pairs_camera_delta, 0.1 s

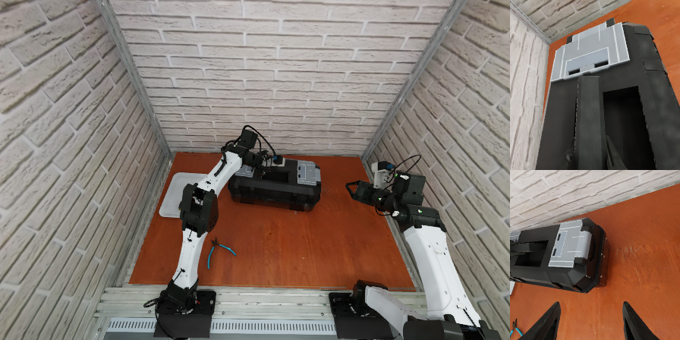R 358 64 730, -28 -22 93, 91 26 33, 58. L 89 -6 884, 80 28 53, -15 95 -27, 22. Camera 884, 2 -64 -77

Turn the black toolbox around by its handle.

R: position x=+0 y=+0 z=+0 grip=-1 | L: position x=+6 y=-13 z=-22 rotation rx=+3.4 ry=-1.1 rz=-5.7 grip=-22
